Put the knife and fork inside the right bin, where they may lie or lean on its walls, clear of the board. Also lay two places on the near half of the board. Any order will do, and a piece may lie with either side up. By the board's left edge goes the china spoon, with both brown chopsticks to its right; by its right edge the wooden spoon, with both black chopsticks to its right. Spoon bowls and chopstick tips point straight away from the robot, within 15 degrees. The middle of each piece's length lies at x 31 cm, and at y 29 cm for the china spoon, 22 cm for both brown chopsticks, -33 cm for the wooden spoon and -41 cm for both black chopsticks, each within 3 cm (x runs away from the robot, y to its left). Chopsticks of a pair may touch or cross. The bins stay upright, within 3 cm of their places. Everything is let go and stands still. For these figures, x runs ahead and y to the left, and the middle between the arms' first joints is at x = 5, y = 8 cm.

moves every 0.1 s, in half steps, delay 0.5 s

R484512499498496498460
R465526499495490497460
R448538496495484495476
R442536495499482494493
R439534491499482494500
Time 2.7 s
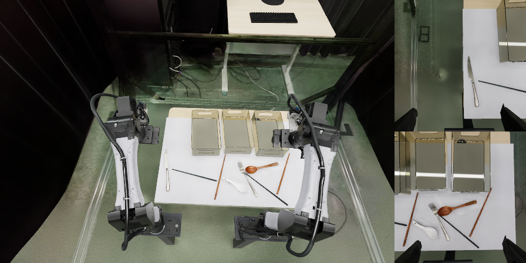C556 R584670355504588548600499494092 L446671361501589545600502494092

R439536491498480492500
R438540494498478492500
R440540495497476493500
R440538495497476493500
R440538497497474494500
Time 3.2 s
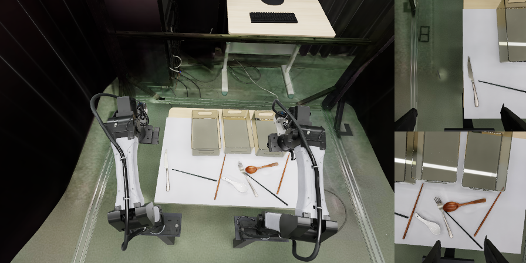C556 R574679355499591542600498506047 L446671361501589545600502494092

R438542498497472494500
R438546498495470495500
R436548498495466495500
R435552498495464493500
R435552498495460495500
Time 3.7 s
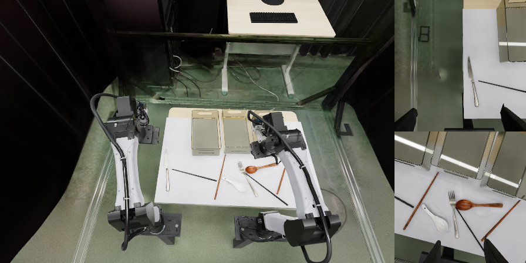C556 R558690353494593536595494529047 L446671361501589545600502494092

R434552496493460495500
R432550497493460497500
R428550496494458499500
R426550494494458501500
R425550492494458501500
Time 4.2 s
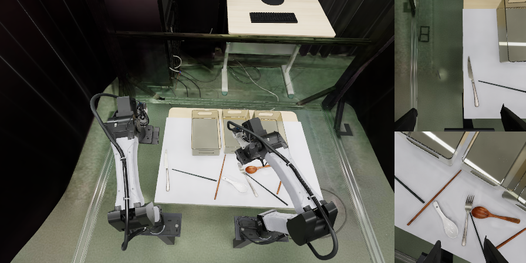C556 R546699352490595531587494549047 L446671361501589545600502494092

R425550492494458503500
R425548490494458503500
R423548491495460505500
R422548489495460505500
R422550489495462505500
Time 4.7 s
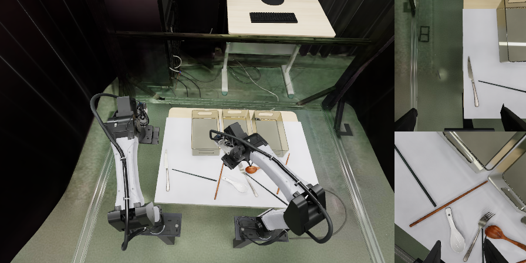C556 R532709352485596524571494570047 L446671361501589545600502494092

R424552488495464505500
R426554488495466505500
R430556487495468505500
R439560489497472507500
R449558490497478507500
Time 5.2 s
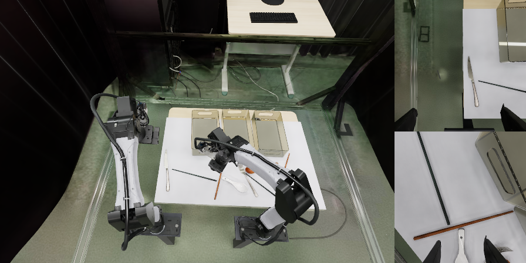C556 R517719352479596517551496586047 L446671361501589545600502494092

R467546488496484503500
R479542488496490503500
R486538492496492503500
R490538492496494503500
R492534491496496503500
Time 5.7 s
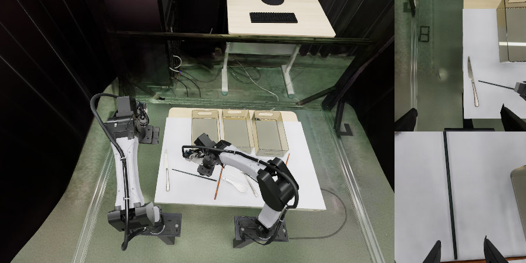C556 R503732351474596511533498594047 L446671361501589545600502494092

R492528491
R492518491
R492518491
R490520492
R491524494
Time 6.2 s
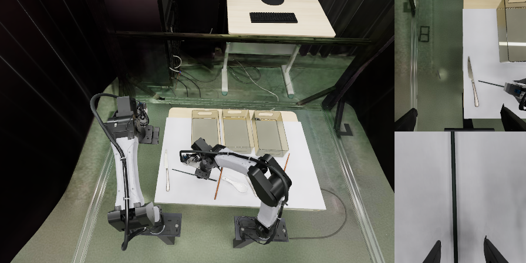C556 R501739351474596510530498595047 L446671361501589545600502494092

R492524491
R492516491
R492510491
R491506494
R491506494
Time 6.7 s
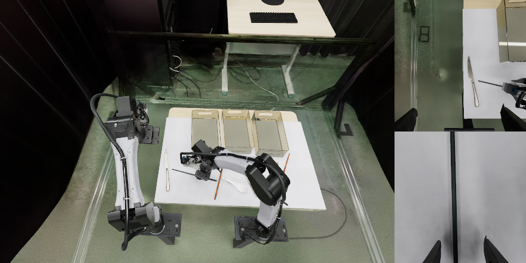C556 R501742351473596510530498595047 L446671361501589545600502494092

R491506494
R491506494
R493506493
R495504495
R497502496
R499502496
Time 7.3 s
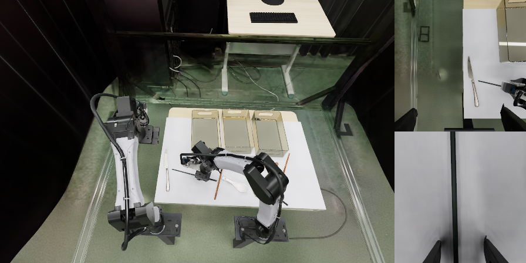C556 R501744351474596510530498595047 L446671361501589545600502494092

hold
hold
hold
hold
hold
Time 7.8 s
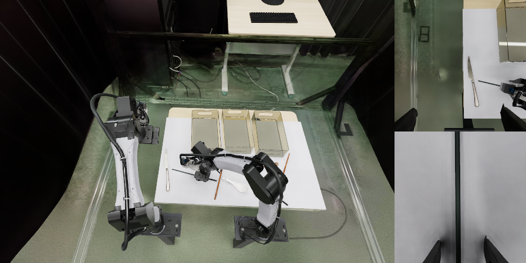C556 R500745350472596509529500596047 L446671361501589545600502494092

hold
R500502498500498498460
R502502498500498498460
R505502503500500498476
R510502510502502498494
R510502508501502496495
R510502508501502496495
R507502507501502496495
R500474512509504502495
R496446519514504509495
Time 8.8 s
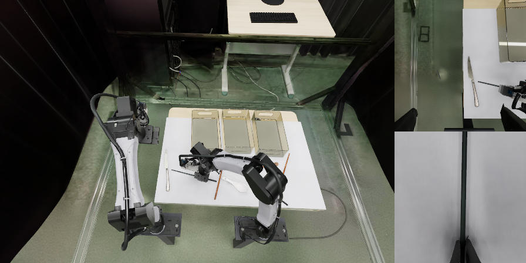C556 R499745348471595507527501596006 L446671361501589545600502494092

R500430512507504503495
R505414503500502498495
R492420514
R479432527512502512495
R478444525513502514495
R481446520511502512495
R481446520511502512495
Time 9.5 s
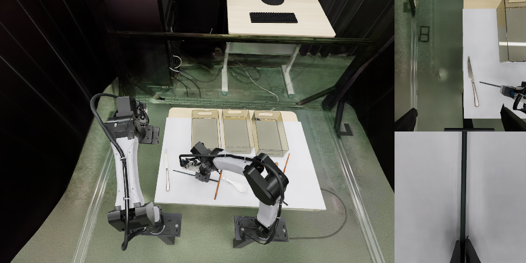C556 R501743347476597505527502596006 L446671361501589545600502494092

R480446522513502514495
R481454520511502512495
R490472512505502507495
R495492505
hold
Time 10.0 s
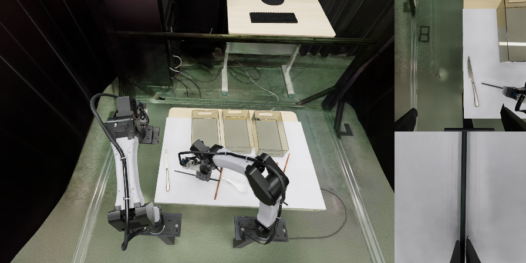C556 R502740347478598503527503596006 L446671361501589545600502494092

hold
hold
hold
hold
hold
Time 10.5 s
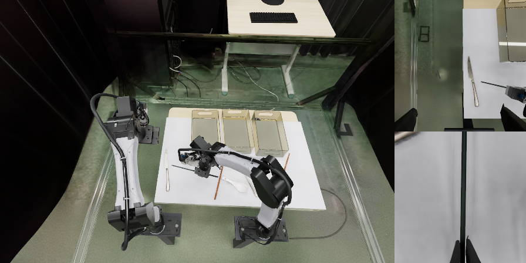C556 R500734350473596509528499596006 L446671361501589545600502494092

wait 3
R520492496500502500495
R538482495500506500495
R562470494500512502495
R575466489500514500495
R583470486498516498495
R581474484498516498495
R584478484498516498495
R584480484498516498495
R584486484498518498495
R584490484498518498495
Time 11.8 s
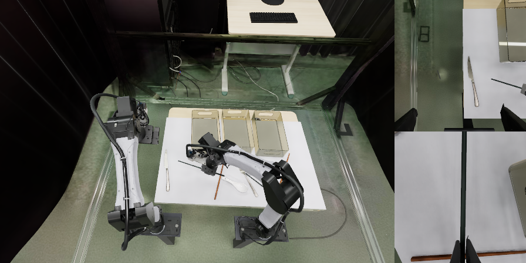C556 R509727350473596511536499593006 L446671361501589545600502494092

R584496482498518498495
R586500483498518498495
R586506481498516498495
R586510481495516497495
R584514480495516497495
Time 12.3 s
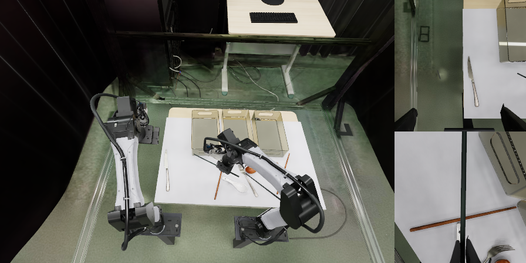C556 R526719350475595516551499586006 L446671361501589545600502494092

R582516480496518499495
R582516480496518499495
R582516480496518499495
R580518480496516499495
R579518478496516499495
